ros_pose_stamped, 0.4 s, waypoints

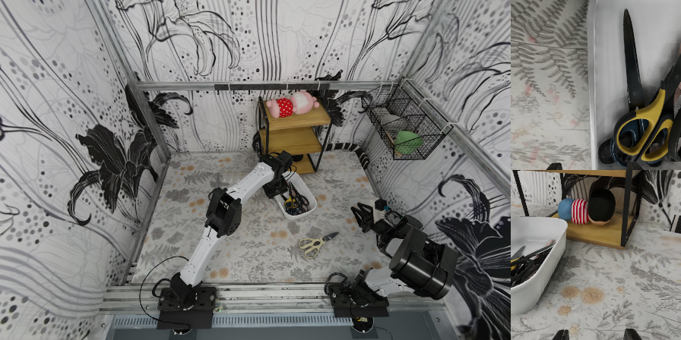R 293 -362 133, 87 47 -16, 48 -88 -2, 36. L 385 -38 100, 10 -17 -98, 34 -92 19, 37. Camera -128 62 893, 64 -1 -77, -1 -100 -1
right_pose: {position: {x: 0.2930, y: -0.3617, z: 0.1326}, orientation: {x: -0.740, y: -0.182, z: -0.626, w: 0.166}}
right_gripper: {position: 0.0356}
left_pose: {position: {x: 0.3849, y: -0.0376, z: 0.0999}, orientation: {x: 0.980, y: 0.174, z: 0.034, w: 0.091}}
left_gripper: {position: 0.0369}

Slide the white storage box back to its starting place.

right_pose: {position: {x: 0.2932, y: -0.3611, z: 0.1325}, orientation: {x: -0.739, y: -0.187, z: -0.625, w: 0.166}}
right_gripper: {position: 0.0357}
left_pose: {position: {x: 0.3874, y: -0.0327, z: 0.1037}, orientation: {x: 0.978, y: 0.186, z: 0.031, w: 0.093}}
left_gripper: {position: 0.0363}
